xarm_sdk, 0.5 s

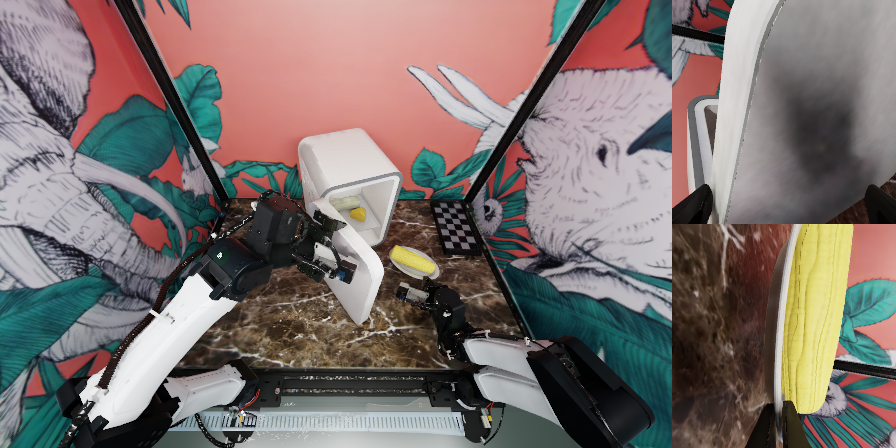R 302 -251 68, 92 -6 -38, 37 -6 92, 4. L 253 56 351, 51 -67 -54, -52 26 -81, 96. Camera -50 62 790, 64 -1 -77, 0 -100 1
right.set_servo_cartesian([301.7, -251.2, 67.8, 112.3, -2.0, 85.1])
right.set_gripper_position(35)
left.set_servo_cartesian([253.2, 56.3, 351.4, -123.5, -12.7, -134.8])
left.set_gripper_position(850)

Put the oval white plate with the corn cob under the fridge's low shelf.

right.set_servo_cartesian([303.4, -122.5, 71.5, 111.9, -2.5, 106.3])
right.set_gripper_position(0)
left.set_servo_cartesian([238.9, 108.1, 340.8, -126.4, -12.5, -140.4])
